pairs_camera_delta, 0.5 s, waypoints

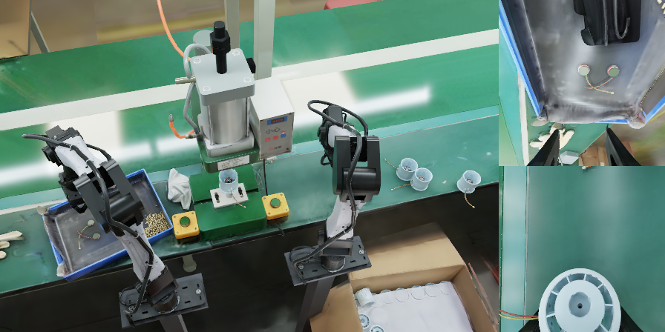R 288 -11 1427, 34 30 89, 28 87 -40, 51. L -470 104 1267, -21 67 71, 53 69 -49, 42. Camera 1215, 0 -58 -82

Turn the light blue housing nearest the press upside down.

R: position x=+16 y=-3 z=-5 rotation rx=+5.3 ry=+17.2 rz=-21.4 grip=-41 | L: position x=+0 y=+0 z=+0 grip=+1
